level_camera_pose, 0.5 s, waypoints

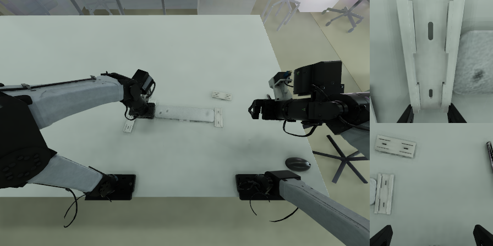R 301 405 211, 1 89 46, 100 0 -2, 94. L -182 530 240, 1 100 3, 100 -1 -9, 40. Camera 558, 0 93 36, 100 0 0
R575601303501589546600500498094 L455632310501600503600499491040

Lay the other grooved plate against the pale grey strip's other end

R575601303502589546600499497095 L455636308500600500600500492000
